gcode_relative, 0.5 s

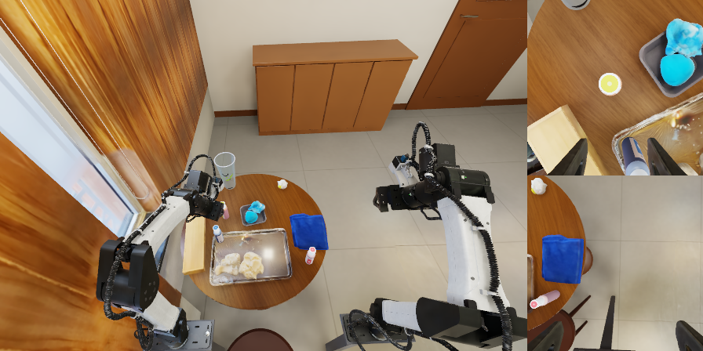R 272 -351 311, 46 2 -89, 3 -100 -1, 94. L 380 215 133, 39 -20 -90, -40 -92 3, 51. Camera -100 26 871, 66 0 -75, -3 -100 -3

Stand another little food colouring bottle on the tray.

T1 G91 G1 X0.0 Y0.0 Z0.0 A0.0 B0.0 C0.0 S94.0
T2 G91 G1 X7.9 Y-2.3 Z-13.4 A-0.2 B0.0 C0.5 S52.1
